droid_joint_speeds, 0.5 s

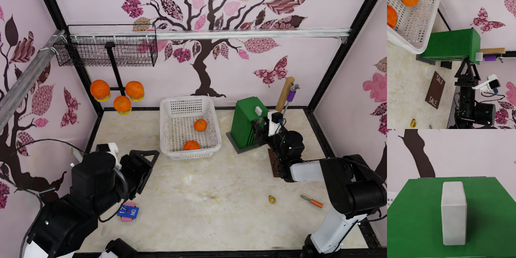R joints 8 101 40 62 -11 0, 469 -198 203, 94 34 1, 34 -94 1, 59. L joints -32 39 68 -54 0 -78, 180 187 368, 77 -49 -41, 23 -40 89, 59. Camera -139 77 873, 65 -1 -76, -2 -100 -1

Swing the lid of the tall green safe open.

[0.00, -0.14, 0.07, -0.23, 0.00, 0.00, 0.36, 0.00, 0.00, 0.00, 0.00, 0.00, 0.00, 0.36]
